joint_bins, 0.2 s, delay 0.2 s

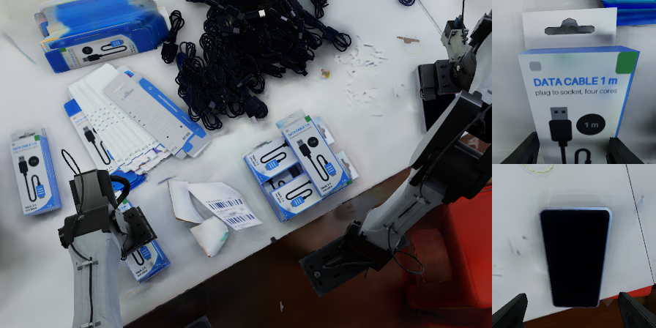R joints -60 114 86 -64 0 -34, 182 -526 65, -1 2 -100, -44 -90 -2, 92. L joints -12 88 51 -53 0 -15, 235 161 46, -1 0 -100, 5 -100 0, 62. Camera 75 -6 1078, 17 -10 -98, -49 -87 0

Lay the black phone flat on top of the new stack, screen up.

128 128 128 128 128 128 255 127 125 138 116 128 128 157
